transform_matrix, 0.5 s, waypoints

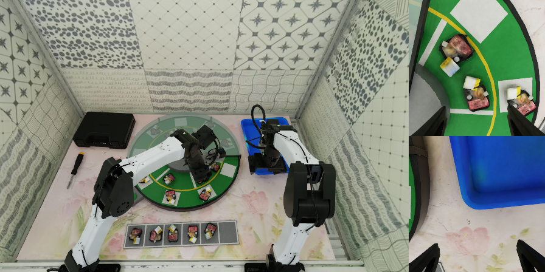R 343 -310 91, 1 2 -100, -1 -100 -2, 90. L 345 -65 85, 9 -23 -97, -93 -38 0, 71. Camera -110 -61 874, 63 -1 -77, -1 -100 1
right matrix: 1.000 -0.006 0.013 0.343 -0.006 -1.000 0.019 -0.310 0.013 -0.019 -1.000 0.091; gripper: 0.090
left matrix: 0.366 -0.926 0.093 0.345 -0.897 -0.378 -0.231 -0.065 0.249 0.001 -0.968 0.085; gripper: 0.071

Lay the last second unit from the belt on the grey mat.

right matrix: 1.000 0.003 -0.014 0.336 0.003 -1.000 0.010 -0.313 -0.014 -0.010 -1.000 0.091; gripper: 0.091
left matrix: 0.360 -0.928 0.090 0.345 -0.898 -0.371 -0.238 -0.067 0.254 0.005 -0.967 0.086
